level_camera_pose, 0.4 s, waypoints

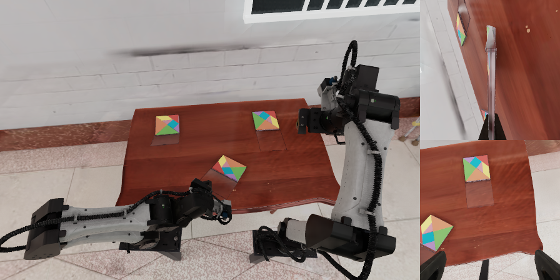R 304 521 385, 2 87 49, 100 1 -6, 94. L -12 720 283, 41 53 74, -28 84 -46, 2. Camera 831, -1 84 54, 100 1 0
R576630346502587549600501494094 L497680321541553574472584454002

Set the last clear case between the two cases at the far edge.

L498678321541551575475586455000
